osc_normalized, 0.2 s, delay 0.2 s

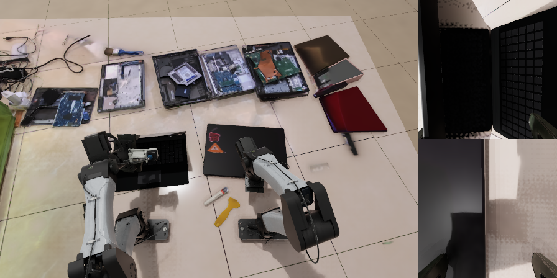R 188 -206 33, 7 -21 -98, -99 8 -9, 85. L 262 232 172, 67 -28 -69, -73 -7 -68, 86. Camera -90 -26 904, 47 0 -88, 0 -100 -1

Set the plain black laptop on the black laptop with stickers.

[-0.002, -0.063, 0.127, -0.010, -0.029, 0.161, -0.84, 0.000, -0.002, -0.003, 0.000, -0.006, 0.004, 0.53]
